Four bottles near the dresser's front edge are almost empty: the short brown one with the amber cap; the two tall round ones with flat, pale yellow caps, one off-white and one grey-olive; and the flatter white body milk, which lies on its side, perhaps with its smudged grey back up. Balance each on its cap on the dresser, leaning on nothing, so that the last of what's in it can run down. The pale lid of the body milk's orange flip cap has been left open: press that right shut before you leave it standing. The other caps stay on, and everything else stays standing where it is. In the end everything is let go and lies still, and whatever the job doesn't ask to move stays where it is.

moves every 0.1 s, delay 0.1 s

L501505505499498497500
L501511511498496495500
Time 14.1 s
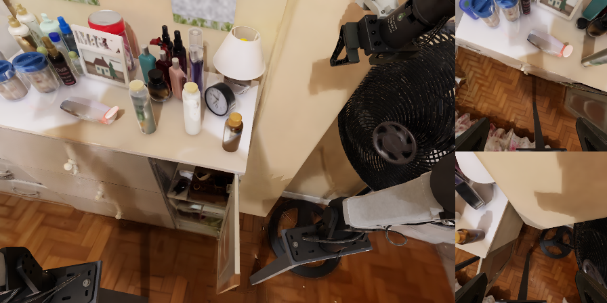C555 R569565356490588547598501520092 L398565324493589545598498520092

L502526525495491488500
L504538538494485482500
L508549547491480477500
L511552550489476475500
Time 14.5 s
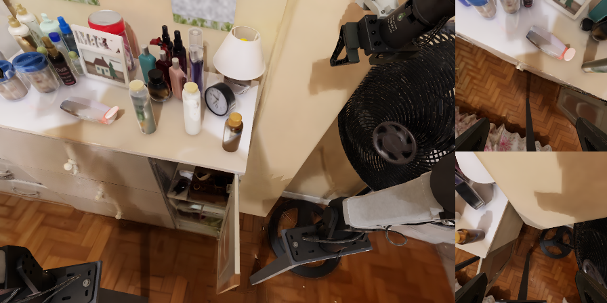C555 R569565356490588547598501520092 L397574332498592539595489530092

L511552552488473475500
L511550553488471475500
L510544556489470477500
L510539559490469479500
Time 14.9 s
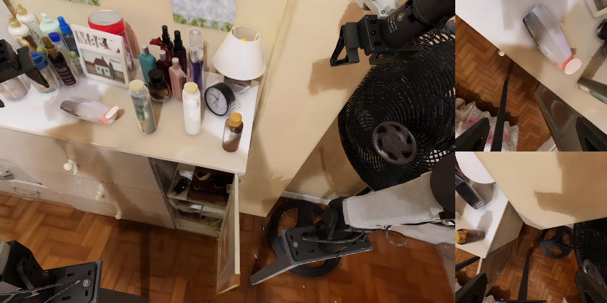C555 R569565356490588547598501520092 L399596347513597521579477556092

L511539559489468481500
L511540558487468482500
L511536551486470485500
L510531546488472487500
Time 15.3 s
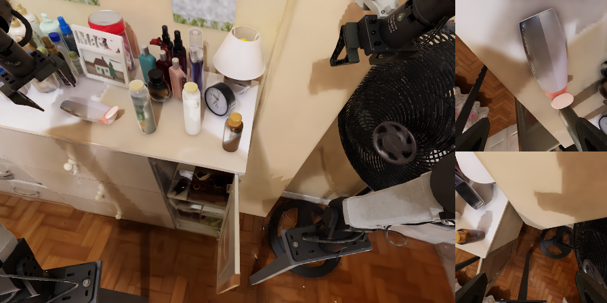C555 R569565356490588547598501520092 L401613364525596510554477581092

L509519535493479491500
L507510527496484493500
L506500517499490496500
L505497513502494497500
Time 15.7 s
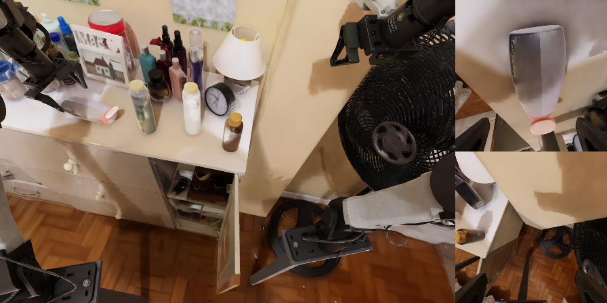C555 R569565356490588547598501520092 L402622373532595504535484592092

L506495508502497498500
L506495507
L505496507
L505496507
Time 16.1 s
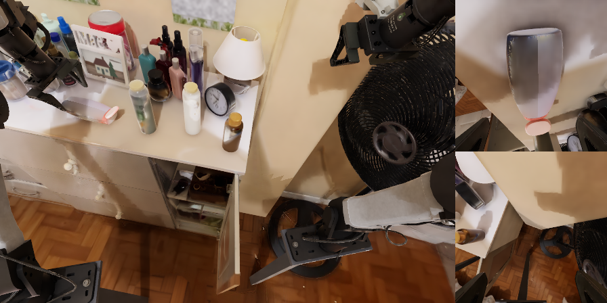C555 R569565356490588547598501520092 L402622374532595506531484594092

L504498505
L503500503
hold
hold
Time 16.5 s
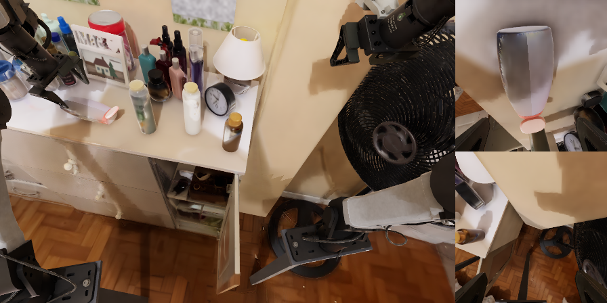C555 R569565356490588547598501520092 L403621376533594507531482593092

hold
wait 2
L501506500498500500500
L503512500495500499500
L506525500492500498500
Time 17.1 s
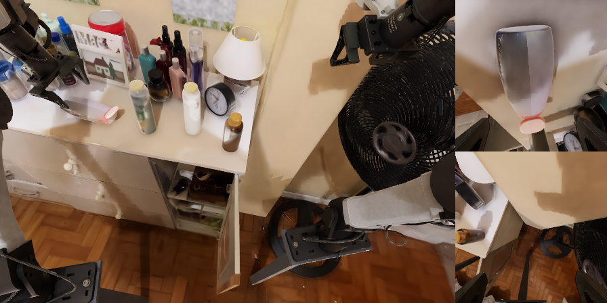C555 R569565356490588547598501520092 L403622376534594506530483594092

L508536501490500497500
L509537500492500498500
L509532501495499498500
L507519500
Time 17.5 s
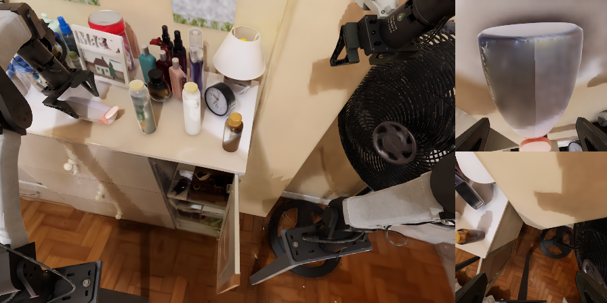C555 R569565356490588547598501520092 L406632376536593497531492595092

L506515496
L503511494
L502505495
L501500497
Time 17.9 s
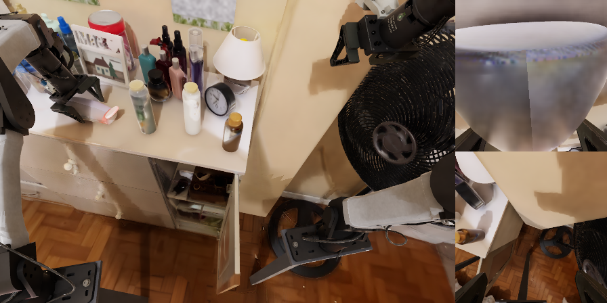C555 R569565356490588547598501520092 L408637376537593495530493595092

L501499498
L501499498
L500499497
L500498498
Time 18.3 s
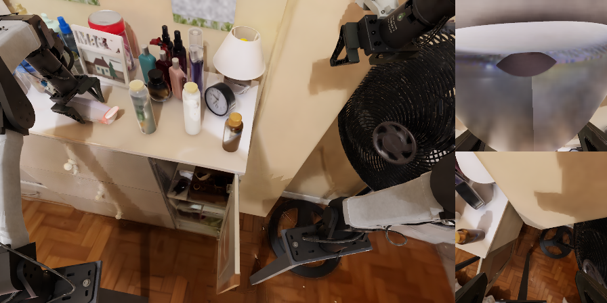C555 R569565356490588547598501520092 L408638376537593495530493595092

L500497498
L500497499
L500497499
L500497500
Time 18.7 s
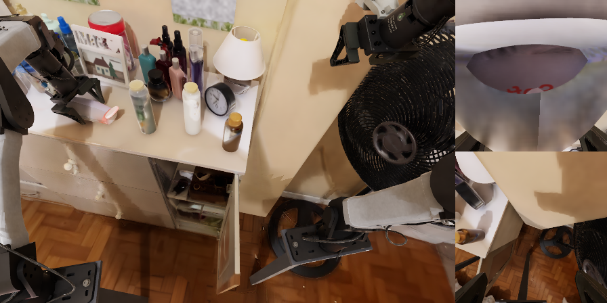C555 R569565356490588547598500520092 L408638376537593495529493595092

L500497500
L499497501
L499497501
L499497501501500501460
